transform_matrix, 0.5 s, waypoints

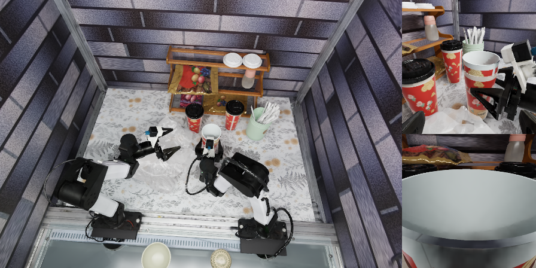R 346 -70 123, 100 -7 -3, -7 -100 2, 78. L 303 91 197, 44 -90 -1, -90 -44 2, 94. Camera -161 -34 1002, 53 1 -85, 6 -100 2
right matrix: 0.031 -0.067 0.997 0.346 0.015 -0.998 -0.068 -0.070 0.999 0.017 -0.030 0.123; gripper: 0.078
left matrix: 0.022 -0.897 0.441 0.303 -0.004 -0.441 -0.898 0.091 1.000 0.018 -0.013 0.197; gripper: 0.094

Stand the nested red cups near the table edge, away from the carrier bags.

right matrix: 0.030 -0.068 0.997 0.345 0.012 -0.998 -0.068 -0.075 0.999 0.014 -0.029 0.172; gripper: 0.077
left matrix: 0.020 -0.897 0.441 0.303 -0.004 -0.441 -0.897 0.091 1.000 0.017 -0.012 0.197
